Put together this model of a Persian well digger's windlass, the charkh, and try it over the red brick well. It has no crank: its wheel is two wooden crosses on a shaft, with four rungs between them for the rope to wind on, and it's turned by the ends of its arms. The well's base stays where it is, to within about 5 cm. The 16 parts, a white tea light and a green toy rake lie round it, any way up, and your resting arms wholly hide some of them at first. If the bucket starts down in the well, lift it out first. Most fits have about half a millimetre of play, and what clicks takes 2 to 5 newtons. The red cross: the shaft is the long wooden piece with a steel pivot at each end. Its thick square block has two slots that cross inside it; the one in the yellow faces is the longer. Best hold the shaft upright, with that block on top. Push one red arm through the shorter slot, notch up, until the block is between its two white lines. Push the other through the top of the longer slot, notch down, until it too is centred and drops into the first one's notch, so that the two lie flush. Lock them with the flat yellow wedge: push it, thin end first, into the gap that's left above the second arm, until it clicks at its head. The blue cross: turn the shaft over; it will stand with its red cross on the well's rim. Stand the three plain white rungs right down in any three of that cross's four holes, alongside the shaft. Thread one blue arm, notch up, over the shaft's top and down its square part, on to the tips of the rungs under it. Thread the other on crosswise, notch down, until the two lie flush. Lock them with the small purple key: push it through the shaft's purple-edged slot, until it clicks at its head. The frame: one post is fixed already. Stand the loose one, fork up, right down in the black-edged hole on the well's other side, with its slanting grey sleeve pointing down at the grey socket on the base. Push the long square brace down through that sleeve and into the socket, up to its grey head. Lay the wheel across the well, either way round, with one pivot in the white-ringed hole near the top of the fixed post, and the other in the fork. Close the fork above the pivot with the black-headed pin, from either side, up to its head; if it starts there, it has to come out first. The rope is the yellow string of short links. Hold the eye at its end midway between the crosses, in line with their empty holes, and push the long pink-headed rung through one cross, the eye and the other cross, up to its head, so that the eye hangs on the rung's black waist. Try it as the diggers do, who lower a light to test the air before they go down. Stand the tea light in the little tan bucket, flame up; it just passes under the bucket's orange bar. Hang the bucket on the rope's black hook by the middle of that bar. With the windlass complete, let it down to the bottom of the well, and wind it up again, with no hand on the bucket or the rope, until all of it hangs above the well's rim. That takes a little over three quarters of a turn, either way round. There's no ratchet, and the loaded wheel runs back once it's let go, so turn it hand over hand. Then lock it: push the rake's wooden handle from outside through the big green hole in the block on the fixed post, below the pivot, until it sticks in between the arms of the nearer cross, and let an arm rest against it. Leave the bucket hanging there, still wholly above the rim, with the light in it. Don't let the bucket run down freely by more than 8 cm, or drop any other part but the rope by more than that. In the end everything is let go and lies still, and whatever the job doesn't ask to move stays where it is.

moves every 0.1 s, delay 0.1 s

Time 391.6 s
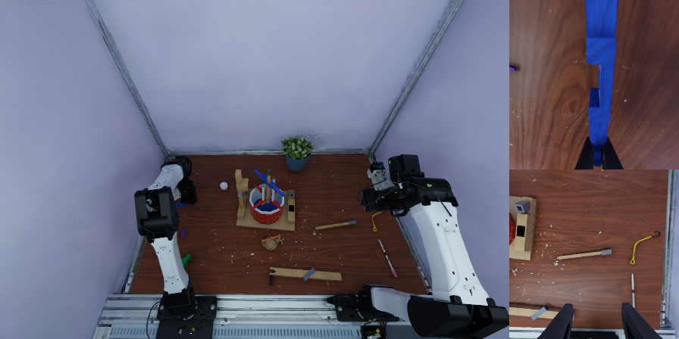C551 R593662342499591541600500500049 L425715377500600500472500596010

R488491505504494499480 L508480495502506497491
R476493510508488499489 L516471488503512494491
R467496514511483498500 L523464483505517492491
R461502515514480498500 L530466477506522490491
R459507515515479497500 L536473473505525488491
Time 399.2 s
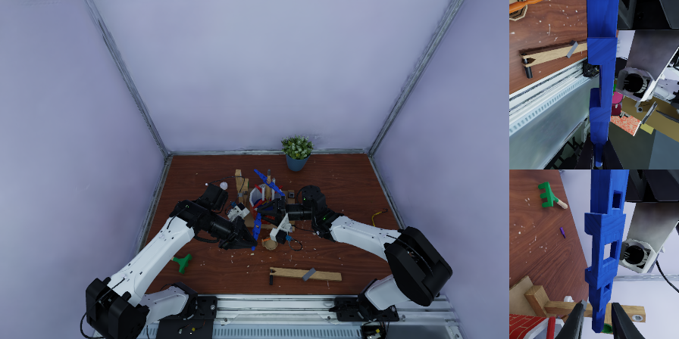C551 R499672340402521508482404521029 L498666309582552476555417510010

R500500504498503500500
R500500504498503500500
R500500503
R500500502
hold
hold
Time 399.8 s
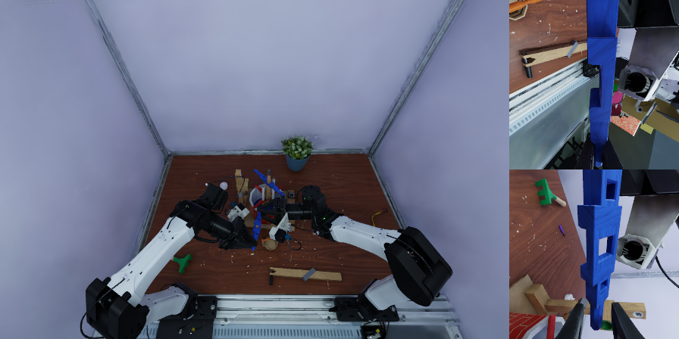C551 R499672341403521510482404523029 L498666309582552476556418510010

hold
hold
R500500500501500500471
R500500500501500500471
R500500500501500500489
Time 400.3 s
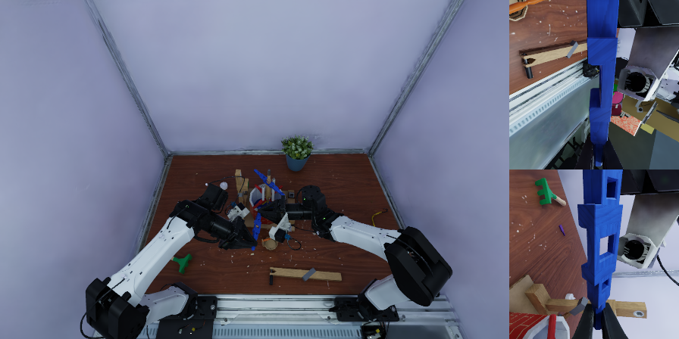C551 R499672341403521510482404524011 L498666309582552476556417510010

R500500500501500500490
R500500500501500500490
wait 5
L500500500500500500514
L500500500500500500512
L500500500500500500509
hold
hold
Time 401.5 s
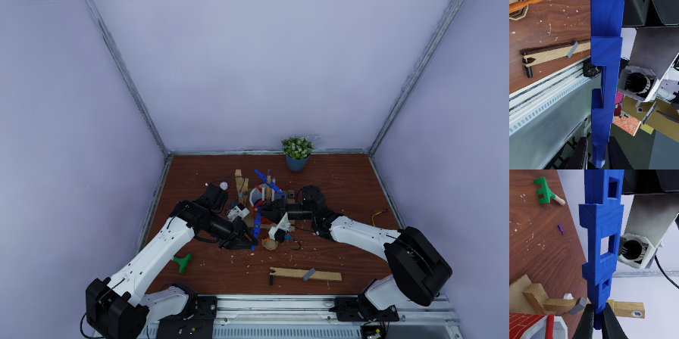C551 R499672341403520511483404522011 L498666309582552476556418511021

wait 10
L493495502
L485491504
L479485508502500500500
L476480512504500499500
L473482515508501503529
